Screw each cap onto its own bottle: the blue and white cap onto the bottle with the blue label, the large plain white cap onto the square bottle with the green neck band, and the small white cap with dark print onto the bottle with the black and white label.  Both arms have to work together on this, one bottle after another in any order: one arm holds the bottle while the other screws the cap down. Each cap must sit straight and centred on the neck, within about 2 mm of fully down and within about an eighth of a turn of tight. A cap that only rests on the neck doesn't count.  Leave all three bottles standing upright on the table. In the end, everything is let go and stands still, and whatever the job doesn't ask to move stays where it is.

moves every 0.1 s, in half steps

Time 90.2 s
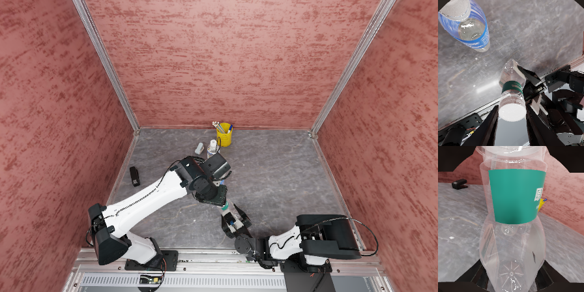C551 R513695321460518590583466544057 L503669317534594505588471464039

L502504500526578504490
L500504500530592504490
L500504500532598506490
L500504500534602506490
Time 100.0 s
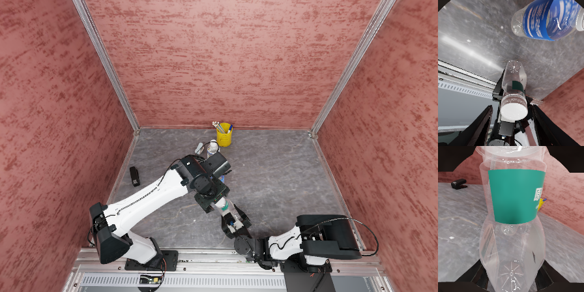C551 R513695321460518590583466544057 L503668317533594503573473563060

L504502502502500498460
L502502502502500498460
L502500500502500498460
L500502500500500500462
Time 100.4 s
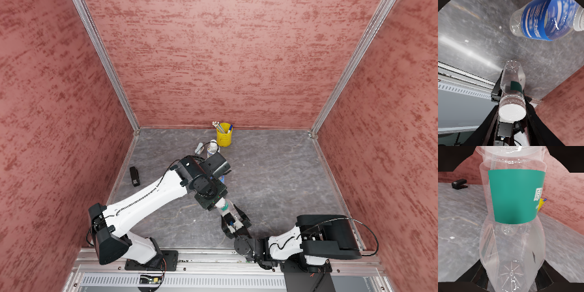C551 R512695321460518590583466544057 L503668317534594504572471563039

L500502500500500500462
L500502500498500500462
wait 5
L502504500
L502504500504510502490
L500506500506520502490
L500506500516546503490
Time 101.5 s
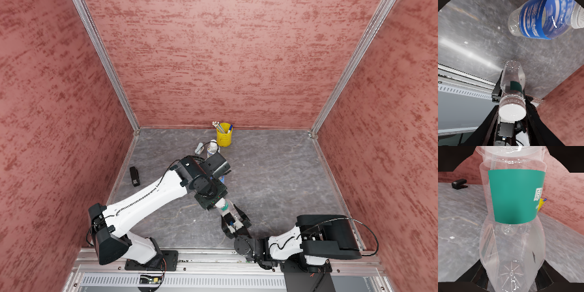C551 R512695321460518590583466544057 L503668317534594504576470558039

L500506500524568504490
L500504500530584506490
L498504500532592506490
L498504500534596506490
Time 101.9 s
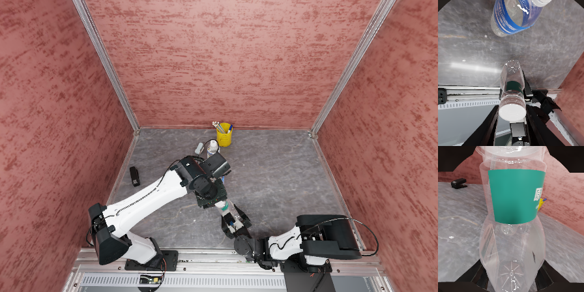C551 R513695321460518590583465544057 L503669317534594504591466523039

L498504498536598505490
L496504498536602505490
R494500498498496504490 L494506496539608507490
R487504493494490504490 L487508491543618511490
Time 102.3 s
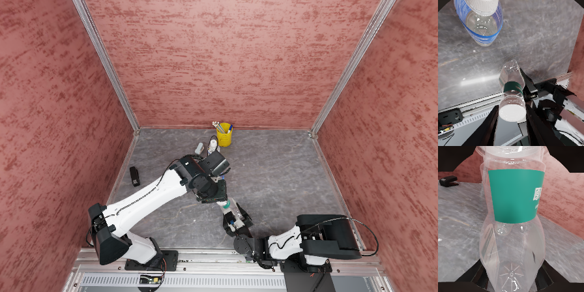C551 R515694323466516593585462537057 L505668319538592505593462494039

R483506489492488507490 L483510489547628515490
R479508487492486507490 L481510485551640518490
R479508487492484507490 L479510485553646518490
R479508487492484507490 L479510485547628519490
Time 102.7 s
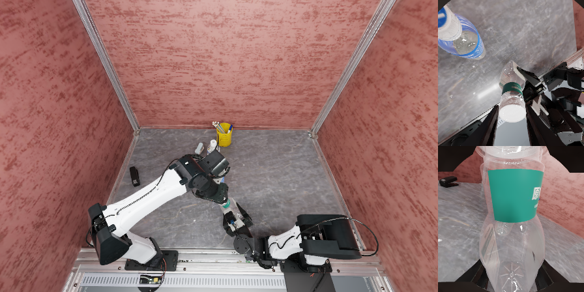C551 R515695323465517592585464539057 L505668320538592505582469452040

R483506489494488504490 L481510483537604515490
R492502495498494502490 L485508487527576512490
R496500496 L485508487519556511490
R496500496 L485508487517548511490
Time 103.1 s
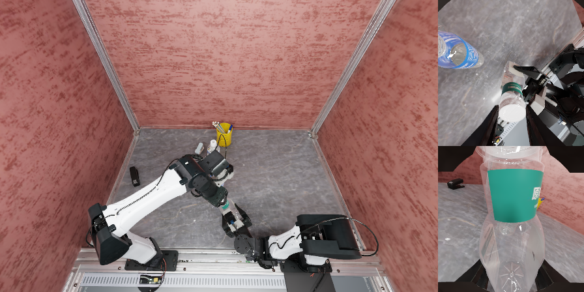C551 R513695322462518591584466542057 L504668319537593504571475434039

R498500496 L487508489515544511490
L487508489515542511490
L487506489515540509490
L489506491515538509490
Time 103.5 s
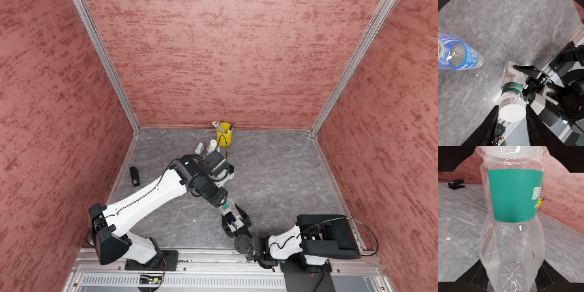C551 R513695322462518591584466542057 L504669319537593504570475433039

L489506491513536509490
L489506493513534509490
L489506493513534507490
L490504495511530507490
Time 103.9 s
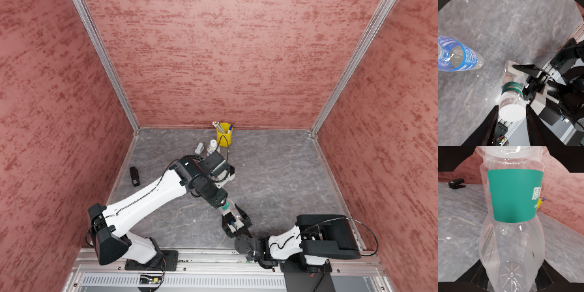C551 R513695322461518590583466543057 L503669318536593504566478428040

L492504495511528507490
L494502500506518504490
R509496507502508500490 L502500506
R513494511504510500490 L509498509498494494490
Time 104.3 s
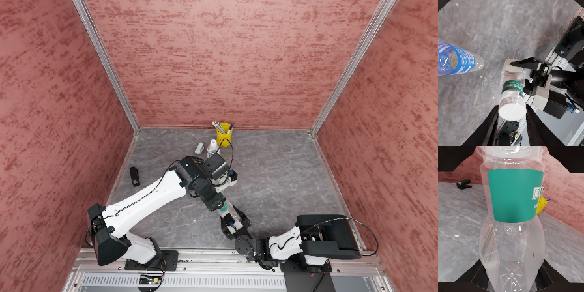C551 R511696320457519588582467547057 L501670317532595504554485418039

R513494511504510500490 L509498509498488494490
R513494511504510500490 L509496509498488494490
R513494511504510500490 L509498507496488494490
R511494509502510500490 L508498505496488494490
R511496509502508500490 L508498503496490496490
R511494509502508500490 L508498503496490496490
R509494507502508500490 L508498503496490496514
R508496505502508500490 L508498503496490496513
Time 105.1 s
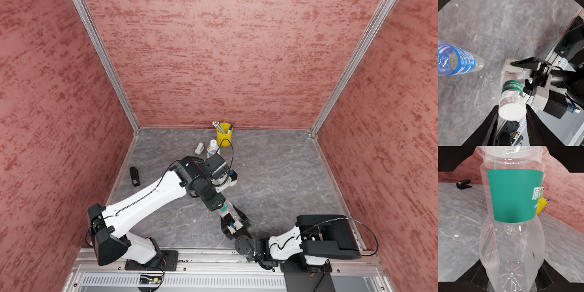C551 R512696320457519588582467547057 L501670317532595504554485417039

R508496505502506500490 L506498504498490496512
R506502504502504494490 L506498504498492496500
R504506502501500492490 L506496504500494496500
R502508500501498490490 L508496503
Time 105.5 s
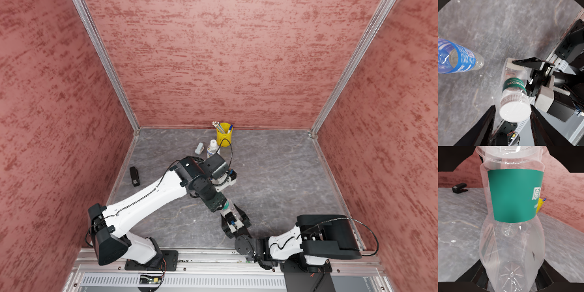C551 R512694321460517590585470544057 L501670317532595504558484420050

R502508500501498490490 L498472502
R500508498501498492490 L488448499
R478508502500498498490 L480426497
R456508503498498504490 L475418494
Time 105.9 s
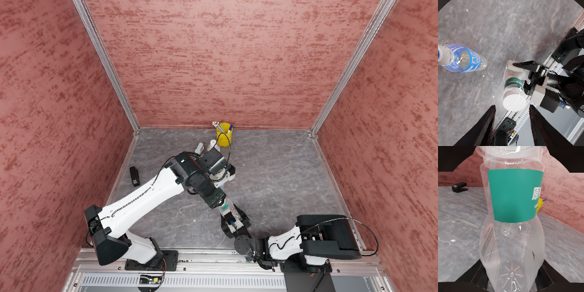C551 R511694321460517590584469544057 L501662319535594506559483421050

R428510507497496512490 L473442488498504502540
R417514510495496518490 L473464486496506504540
R420512510496496522490 L477482486494506504521
R419508512494494529490 L479482489498504502500
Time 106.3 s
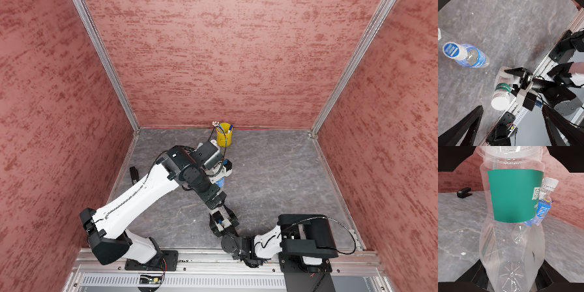C551 R499695323459515590586474544057 L498657318534594506560483422090

R415504514494494532490 L481478491
R419504516494494532490 L483476493
R425506515496494530490 L483474493504502496500
R439508512496494528490 L485474493504502496500
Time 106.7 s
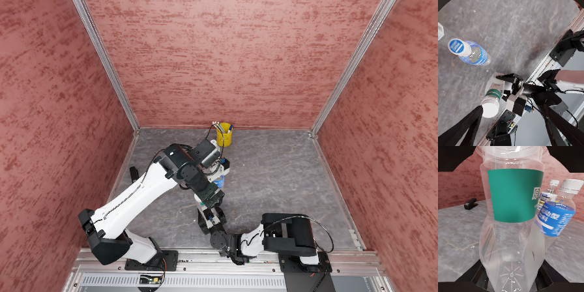C551 R487695326457510590589486544057 L496656318533594506561483423090

R447510512496494526490 L485476493506502496500
R455510511496494522490 L485474491506502494500
R463510509495494520490 L487472491506502494500
R468510506497494516490 L487474491506504494500
